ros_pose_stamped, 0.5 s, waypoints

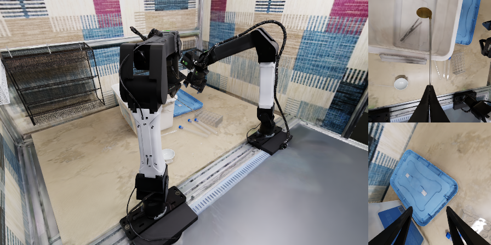R 417 -219 135, 56 -25 -79, -77 -50 -39, 66. L 270 27 226, 29 -24 -93, 0 -97 25, 2. Camera -327 460 564, 65 -54 -54, -64 -77 0
right_pose: {position: {x: 0.4173, y: -0.2191, z: 0.1353}, orientation: {x: -0.806, y: 0.496, z: -0.320, w: 0.044}}
right_gripper: {position: 0.0662}
left_pose: {position: {x: 0.2703, y: 0.0274, z: 0.2258}, orientation: {x: 0.981, y: 0.018, z: 0.148, w: 0.124}}
left_gripper: {position: 0.0018}

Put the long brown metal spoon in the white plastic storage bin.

right_pose: {position: {x: 0.3993, y: -0.1845, z: 0.0865}, orientation: {x: -0.692, y: 0.721, z: -0.022, w: 0.003}}
right_gripper: {position: 0.0228}
left_pose: {position: {x: 0.4370, y: 0.0293, z: 0.2371}, orientation: {x: 0.941, y: 0.163, z: 0.198, w: 0.221}}
left_gripper: {position: 0.0000}
